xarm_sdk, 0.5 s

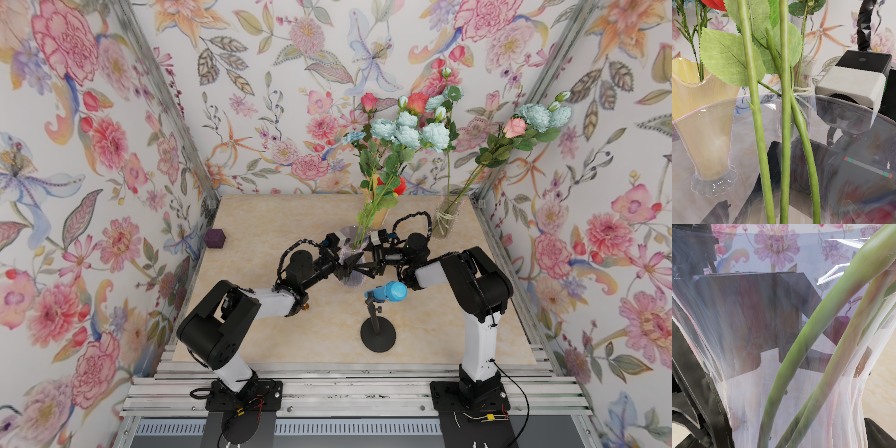R 343 1 164, -2 100 4, 100 2 -1, 75. L 346 6 202, 59 -81 1, -81 -59 2, 60. Camera -131 55 881, 64 0 -77, 0 -100 0
right.set_servo_cartesian([343.5, 0.9, 164.5, -16.5, -87.6, -72.5])
right.set_gripper_position(677)
left.set_servo_cartesian([346.2, 5.6, 202.3, 58.8, -88.7, 67.4])
left.set_gripper_position(548)

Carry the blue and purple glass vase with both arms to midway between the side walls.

right.set_servo_cartesian([341.6, -0.8, 132.5, -5.0, -87.0, -84.5])
right.set_gripper_position(300)
left.set_servo_cartesian([345.4, 4.4, 170.3, 128.7, -88.5, -3.0])
left.set_gripper_position(179)
